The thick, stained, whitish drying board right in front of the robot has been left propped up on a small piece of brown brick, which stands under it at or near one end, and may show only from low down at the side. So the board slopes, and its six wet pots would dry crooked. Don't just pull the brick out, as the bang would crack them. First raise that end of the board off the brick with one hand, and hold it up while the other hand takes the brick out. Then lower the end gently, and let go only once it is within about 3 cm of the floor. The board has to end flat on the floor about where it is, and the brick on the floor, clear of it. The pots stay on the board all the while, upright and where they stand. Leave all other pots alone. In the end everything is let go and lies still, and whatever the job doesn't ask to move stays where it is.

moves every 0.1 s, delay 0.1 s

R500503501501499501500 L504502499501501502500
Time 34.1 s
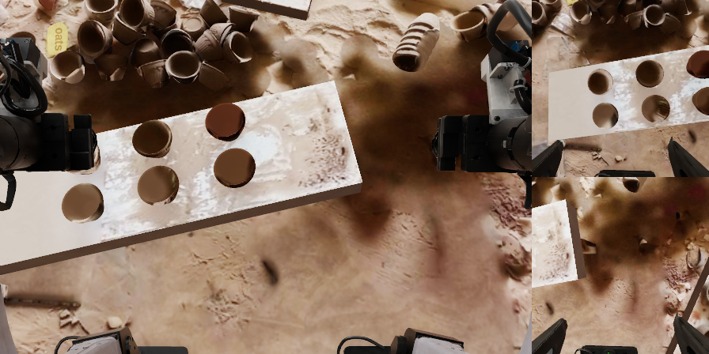C568 R567641320498589545600501502092 L432640320500588547600500501092

R499505503502497501500 L507503499502503503500
R497511506504494503500 L516507497505506507500
R495513508507490504500 L523507495508508511500
R492517508509487506500 L529509491510509515500
R489519509511484506500 L530511491511509517500
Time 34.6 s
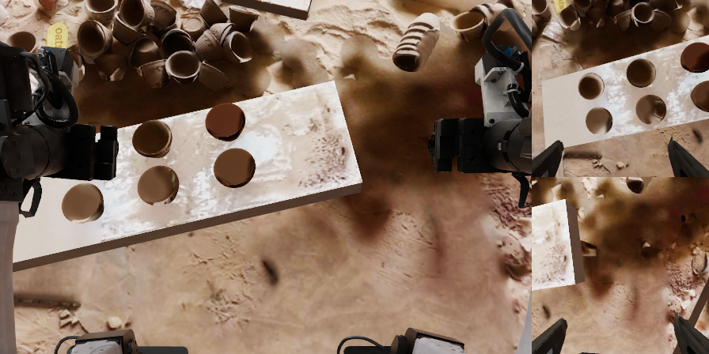C568 R568647322495588547600503506092 L439644320500586551599506490092

R489512506508487505500 L516508493508504513500
R488512506508486506500 L514509494509503514500
R490514510511485506500 L519510496511505516500
R491511506509487505500 L515508495509503513500
R488512506509486506500 L513507496510502514500
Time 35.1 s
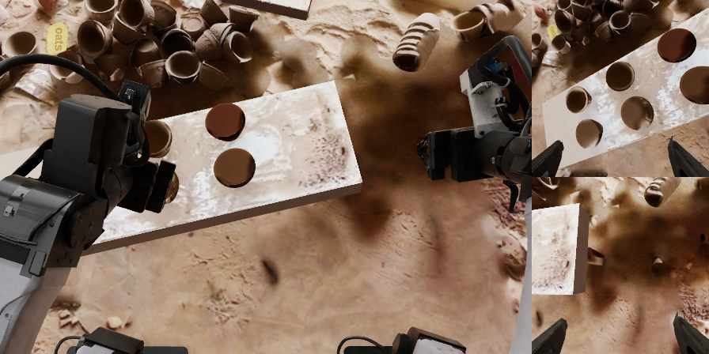C568 R566656326482583553598508520092 L453650318495580560593525475092

R488513509511484506500 L518508497513504515500
R490510506509487506500 L514506497510503512500
R489512506509486506500 L513505497511503513500
R489514511511485507500 L519505498514505515500
R490512507508487506500 L514505498511503512500
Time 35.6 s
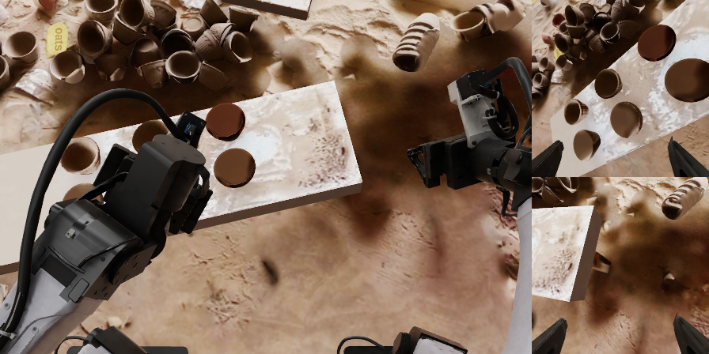C568 R564663330470575558593511534092 L464656316491572569584543467092

R489515507508486507500 L514505499512503513500
R490516511511485507500 L521506500514505514500
R491514508508487506500 L517507499511504513500
R489516507508486507500 L516508499511504514500
R490516510511485507500 L522507499514506514500
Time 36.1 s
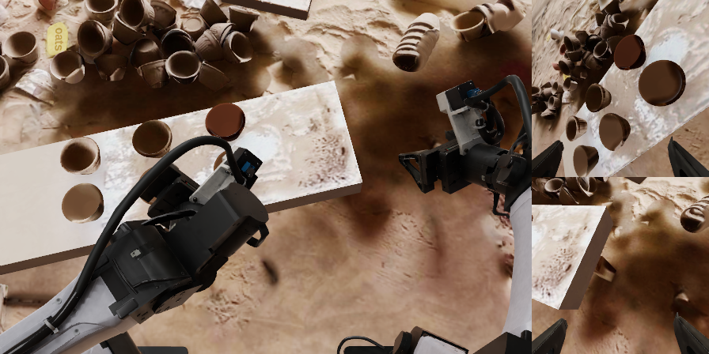C568 R563671333457568559587513548092 L475661314490561578571560463092

R491513507508488506500 L517506499511505512500
R490515506508487507495 L517508498511506515500
R490514509511485507495 L524507499513508516500
R491512506509488506500 L519507498510507515500
R490514506509487507500 L518509499511507517500
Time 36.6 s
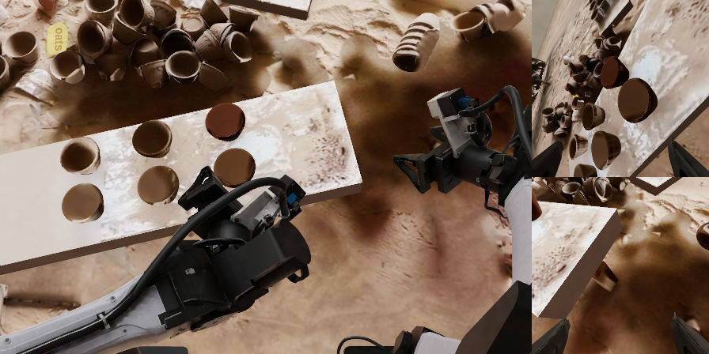C568 R561679337445560558578514561087 L487666313493550586557573463092

R491513509512486507500 L523509500513509517500
R492512507509488507500 L518509499510507516500
R492514505509487507500 L517513499510508520500
R492513508512486507500 L523512501512509518500
R494510508511488506500 L518512500510508519500
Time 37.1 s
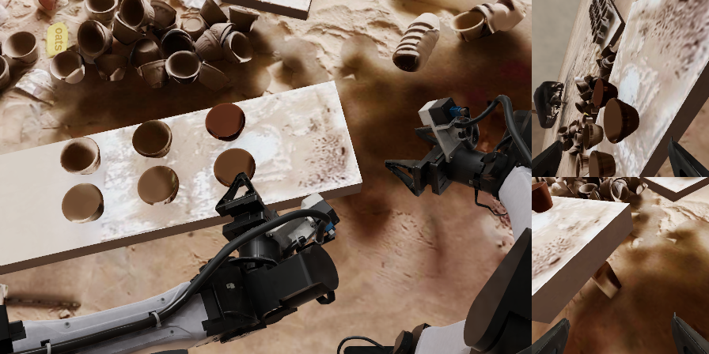C568 R559687340433551554568514572087 L498671314498538592544584467092

R494509510512488506500 L517517500509508522500
R495507513515487506500 L522517501511509521500
R497504514514489505500 L518516500509508521500
R497504515515488505500 L517520500509505523500
R497504517517487506500 L523518502510503520500
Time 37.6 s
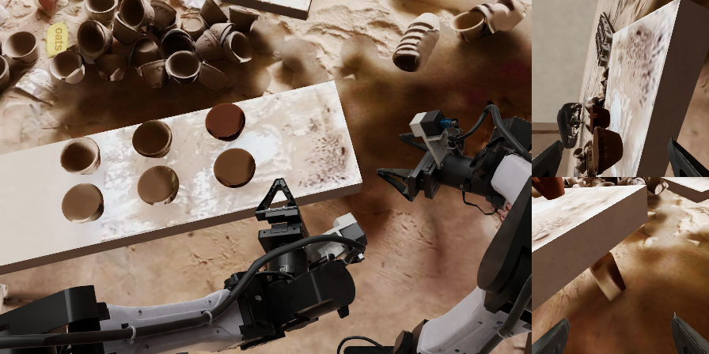C568 R556697342423543547557514581087 L510678315505526596526593473092

R497504515515489506500 L519516501509502518500
R497504512515490505500 L519514501509498516494
R498500513514491504500 L521509502510496511494
R498500514514492504500 L523508503510494508500
R499497511512494503500 L516500502508495506500
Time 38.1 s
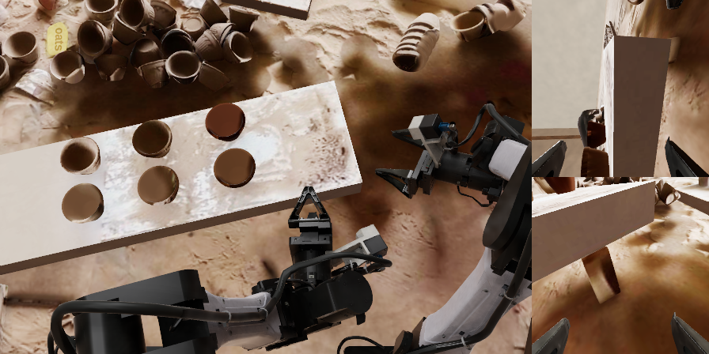C568 R556703346415534541546509588087 L519687316504516599512598483087

R498495509510495503500 L514497502507495504500
R498494509509496502500 L514496501506495502500
R498495509509497502500 L515499501506495502500
R498495507507498503500 L513499500505495502500
R497495507506498503500 L511499500505495503500
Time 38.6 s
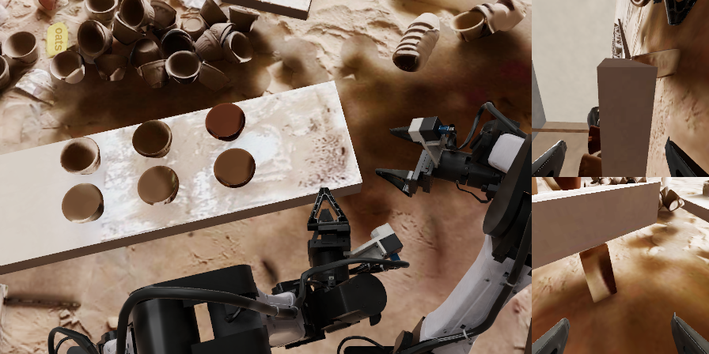C568 R556704347413531539542504591087 L525689318499509600510599491087

R498494507505498503500 L509497500504496501500
R498494507504498503500 L509498499504496502495
R498494507504498503500 L509498499503496501495
R498494507504499502500 L511499499503496502500
R497495505504499502500 L508498499503497501500
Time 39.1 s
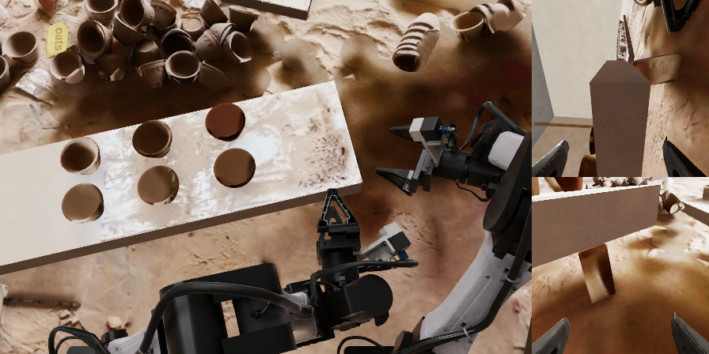C568 R556704347412529538541503591087 L528690318495504600509599496082

R498496503 L506498498
R499497502 L503498498
L504497498
L504496498
L504496498
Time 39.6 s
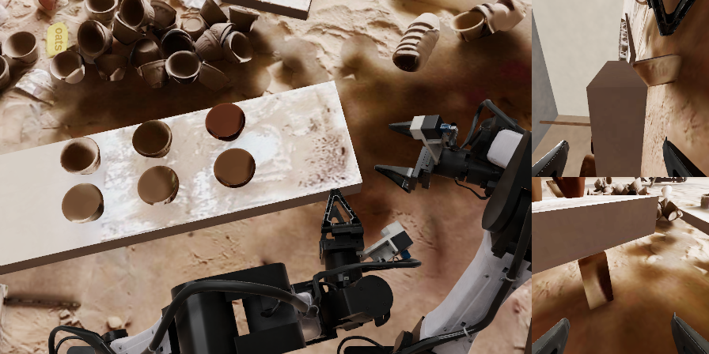C568 R555703348411526538540501592087 L529690319494503600507600498082

L503497498
L502499499
hold
hold
hold
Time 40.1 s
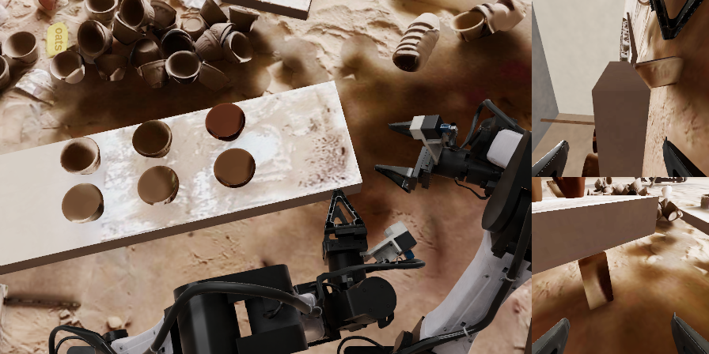C568 R555703348411526538540501592087 L530690318493502600508600499082

hold
L500500502
L500500504
L500501510
L499502516
L500502520501501501493
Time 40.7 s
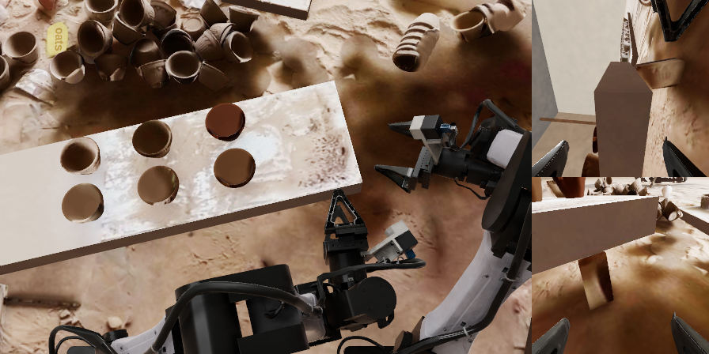C568 R555703348411526538540501592087 L530689318493502600510600499082

L499503524501501501493
L500504520500502504489
L501503516500502504492
R500501500 L502500511500502502485
R499501500 L502501508500502502488
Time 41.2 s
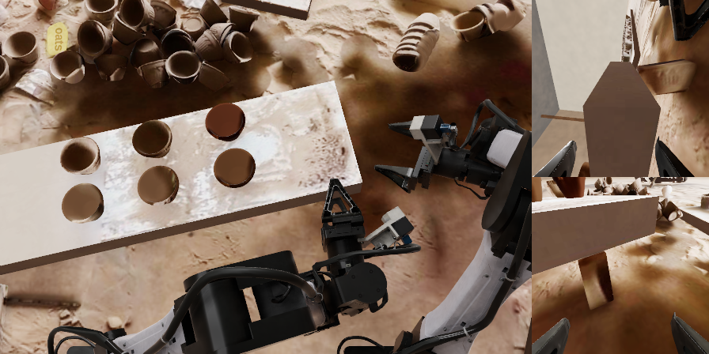C568 R555703348411526538540501592087 L529690324491500600510599501065

R495502499499498500500 L501501506500502502478
R491503498499496500500 L501499506500502501483
R486504497500493500500 L500494505500502500471
R482504496501491499500 L500492504500502499471
R479505497503490498500 L499487502500502498460
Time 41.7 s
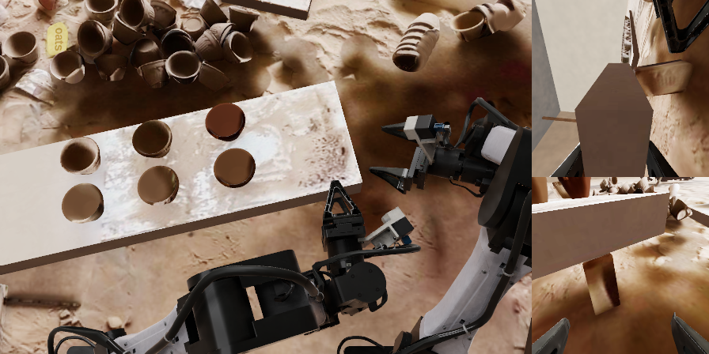C568 R552704347409525533535505593087 L529691324492500600509600501051

R477504498504489498500 L498483501500502497460
R476504499504489498500 L498480500500501497460
R478503500504490498500 L497477500500501496490
R481502500503492498500 L497475499501501496490
R490501500502495499500 L497476499501501496490
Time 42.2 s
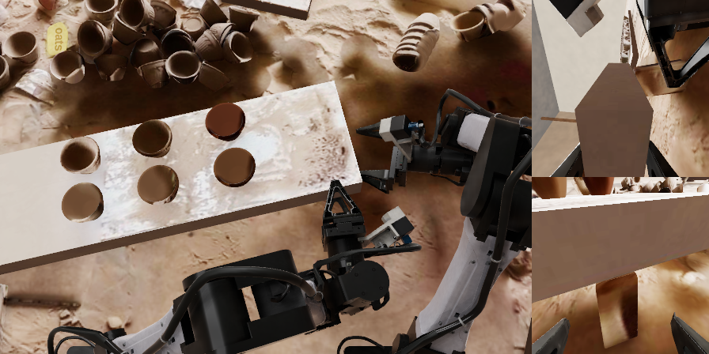C568 R541705347405526520521502598087 L529691324492501600509600500051

R492501500501496499500 L496475500501501496490
R493501500501497499500 L496473500501501495490
R491501500500496499500 L496472500501501495490
R491501500500496500500 L496471500502501495490
R492501500500497500500 L496470500502501495490
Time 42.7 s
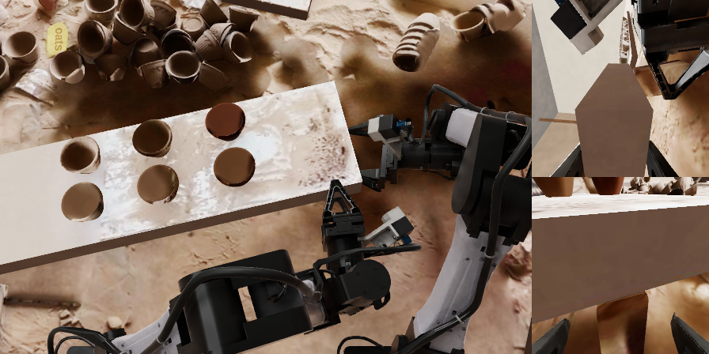C568 R537706347404526515515501599087 L529691324493502600509600499051

R493501500501497499500 L496469500502501495490
R492500500501497499500 L495468500502500495490
R495500501 L495468499502500495490
R498501500 L495468500502500495490
L495468500502500495490
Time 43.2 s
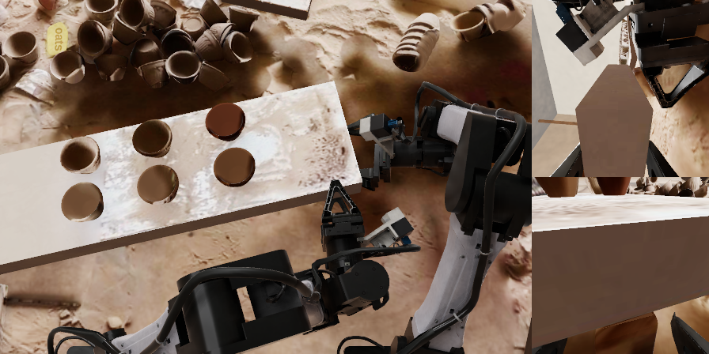C568 R534706347404526511512501599087 L529691324494502600509600498051

L496468500502499495490
L496468500502499495490
L496469500502499495490
L496470500503498495490
L497473501503498496490
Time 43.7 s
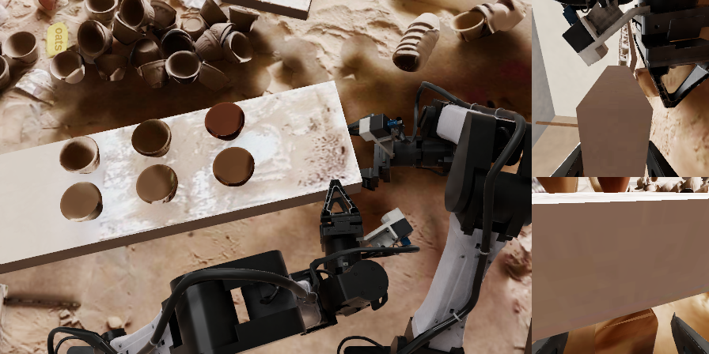C568 R534706347404526511511500599087 L529689324496503600511599498051

L498480501502498498490
L499486501
L500492501
L502497501
L502500501
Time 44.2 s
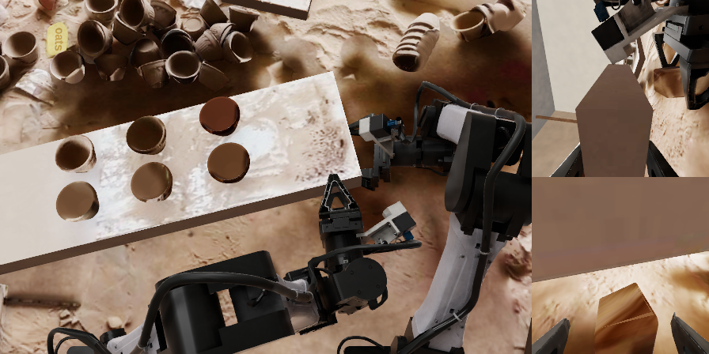C568 R534706347404526511511500599087 L528683324494501600514599500051

L502499501
R500499500499500500490 L502500501
R500500500499500500490 L502500501
R501500501 L502500501
L502500501
L502500501
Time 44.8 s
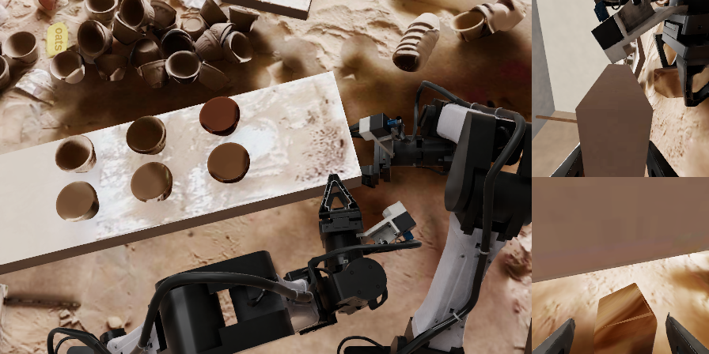C568 R534706347404526510511501599078 L528683324494501600514599500051

L502500501
R500500500500500500480 L502500501
R500500500500500500480 L502500500
R500500500500500500491 L502500500
hold
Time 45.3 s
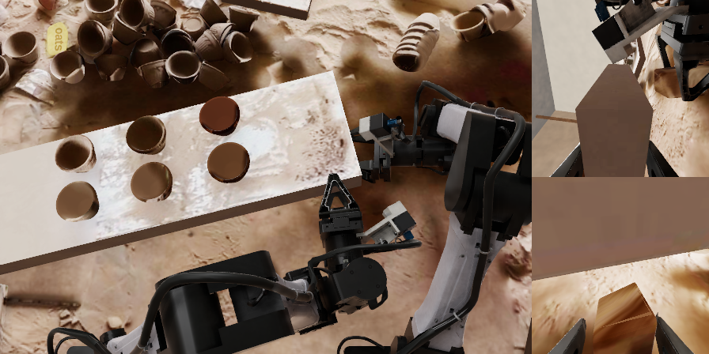C568 R534706347404527510511501599058 L528683324494501600514599500051

hold
hold
R500500500500500500472 L502501500
R500500500500500500472
R500500500501500500488 L502501499
R500500499500500501492 L502501499
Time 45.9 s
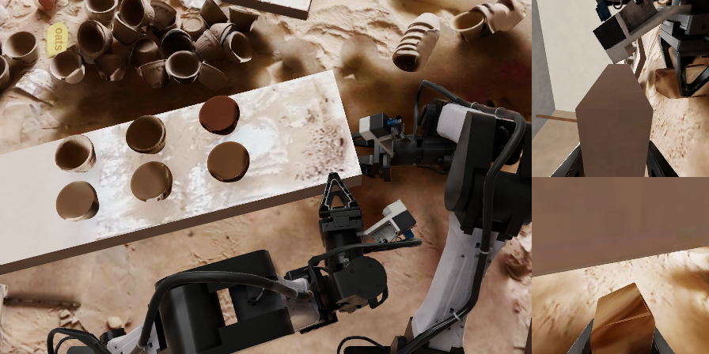C568 R534706347404527510511501599038 L528683324493500600515599501051

R500500499500500501492
R500500500500500501492
R501499500500501501490
R503498500
R507495500500504501490
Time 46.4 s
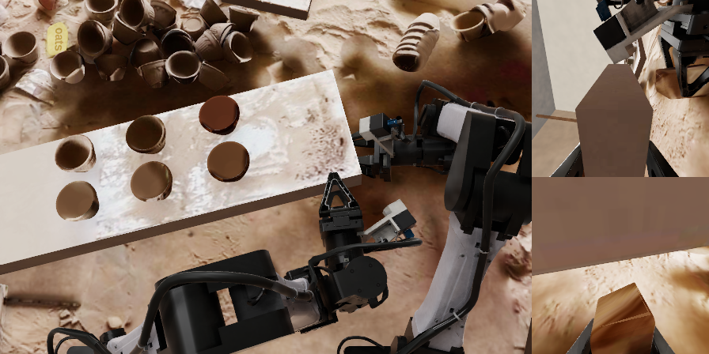C568 R534706347404527510511501599038 L528682324493500600515599501051

R511492500500505500490
R521489498499509501490
R530486497499512499490
R541486496500516499490
R545486495500518499490
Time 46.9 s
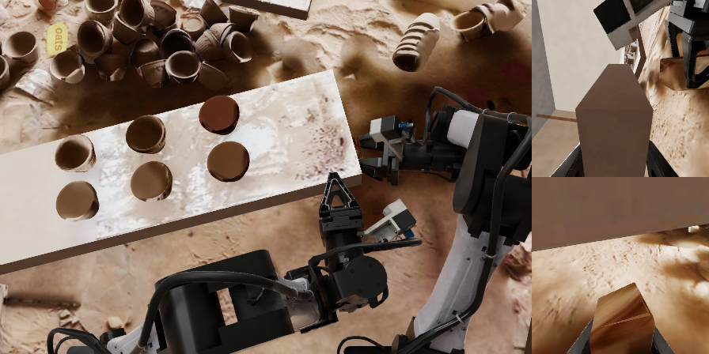C568 R540706346405525518519501598038 L528682324493500600515599501051

R532485496499514500490
R529485496499513500490
R528485496500513501490
R527485496500513501490
R522485497501511502490
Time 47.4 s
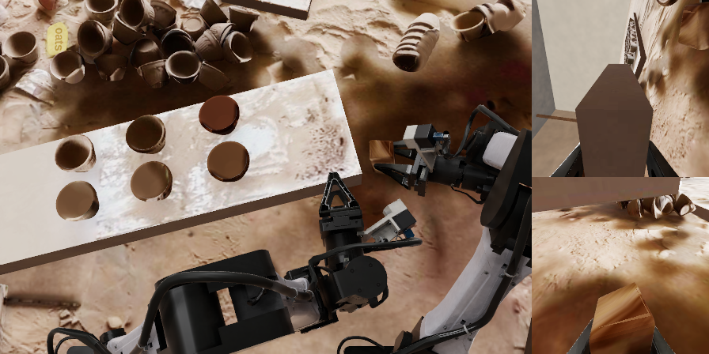C568 R555706345411528536538501592038 L528682324493500600515599501051

R517487497500508502490
R513488497501507502490
R513489498502506501490
R512490498501506501490
R511490498501505500490
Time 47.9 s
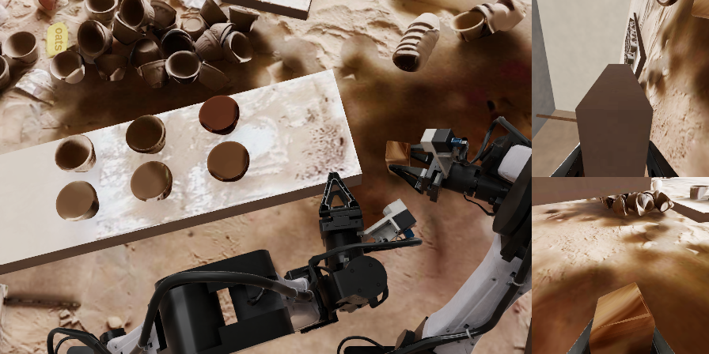C568 R561706344415527545547502588038 L528682324493500600515599501051

R509493498501504500490
R509496498501504499490
R508497498501503499490
R507499498
R508500498
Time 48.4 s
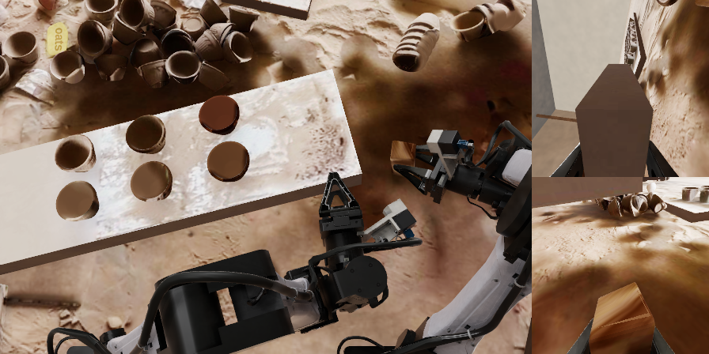C568 R563706344416525547550503587038 L528682324493500600515599501051

R507500499
R506500499
R505500499
R505500499
R505500499
R505500499
R503500499
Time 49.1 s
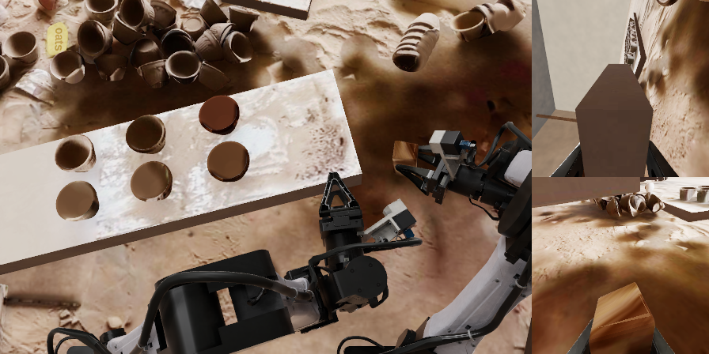C568 R564706344416525548551502586038 L528682324493500600515599501051

hold
hold
hold
R501500499500500499514 L500503500
L500505500
R500499500500500499511 L501510498500500502490
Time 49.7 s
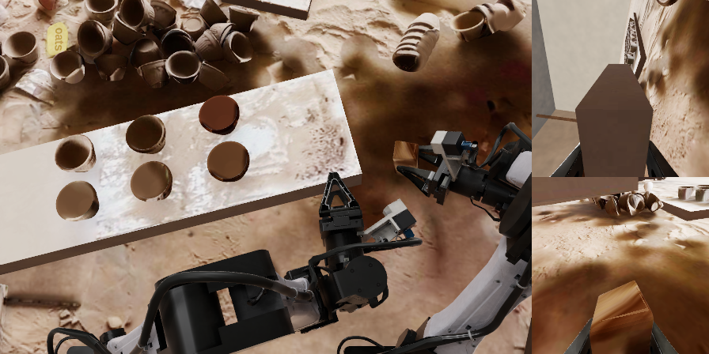C568 R566707344417527549552502586046 L528682324493500600515599501051

R496497500 L501515498499500503490
R495495500501499501517 L502521496499501504490
R497493501501500502517 L502523495499501504490
R500489501501500501517 L502527494499501505490
R501485500501500502509 L502527493499501505490
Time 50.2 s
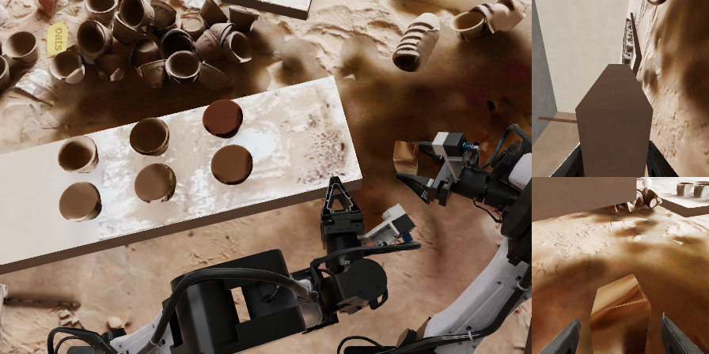C568 R566707344418528550552502585071 L529688324493501600511599500051

R504478500501500501506 L501525493498501505490
R507471502502501499500 L501522493498501504490
R511465505503503494500 L500520494498501504490
R513464505501504492500 L500520494498501504490
R509475504498504495500 L499516494498501503490
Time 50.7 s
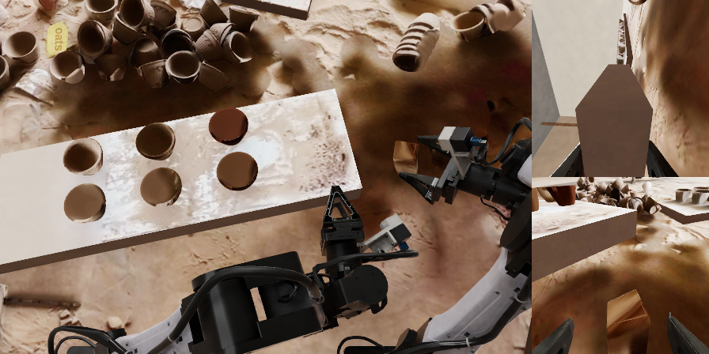C568 R567698342419529550553501585079 L530696323494503600505600498051

R507482502494505495500 L499515494498501502490
R507486500492506495500 L499514494498501502490
R506484499492506495500 L499514494498501502490
R504490499494505497500 L498512495
R503495498493505498500 L498510494498500501490
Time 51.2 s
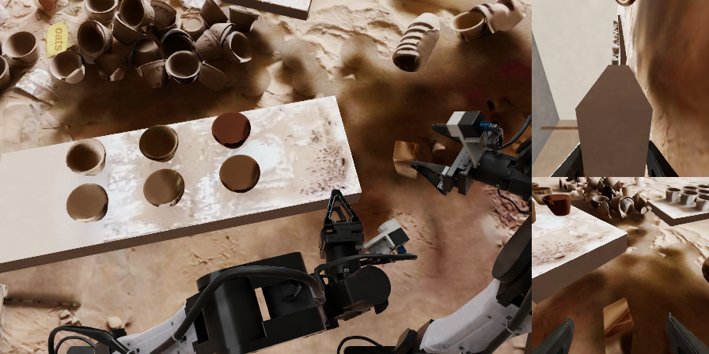C568 R569688343425538553557498582079 L530700323496505600502600495051

R503497498493505499500 L498509494
R503494498494504498500 L498508494
R503493499495504498500 L497506494500499500490
R502495499496503498500 L497506494
R502495499496503499500 L497506494
